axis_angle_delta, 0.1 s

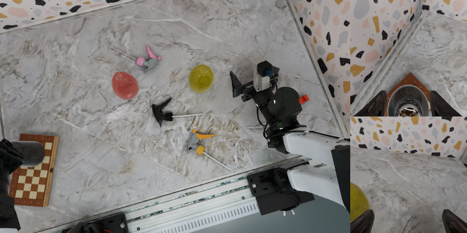R 357 -286 96, 96 8 -27, 10 -99 6, 92. L 301 451 168, 70 34 -62, 44 -90 1, 56. Camera 155 0 764, 17 -4 -98, -27 -96 0

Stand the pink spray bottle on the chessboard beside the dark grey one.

left position: -0.5 -0.4 1.0; rotation: -0.36 0.92 -0.13 0.4; gripper: 5.6
